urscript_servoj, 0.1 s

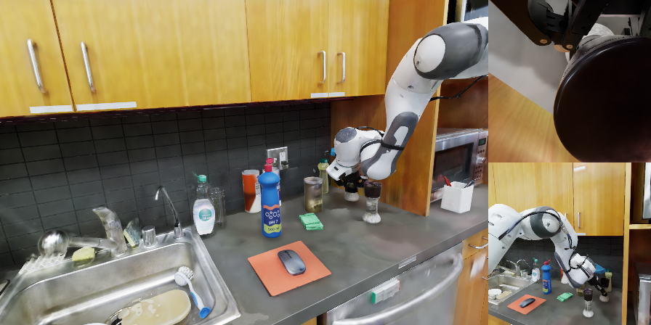R joints -12 39 -6 -100 -67 159 -83, 715 -240 70, 36 -50 -79, 80 60 -2, 39. Camera -21 575 441, 90 -38 -21, -40 -91 -8
servoj([-0.2032, 0.6879, -0.1062, -1.7397, -1.1755, 2.7791, -1.4491])
rq_move(140)

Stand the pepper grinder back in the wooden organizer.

servoj([-0.1867, 0.7535, -0.1262, -1.6834, -1.2171, 2.8104, -1.4079])
rq_move(255)
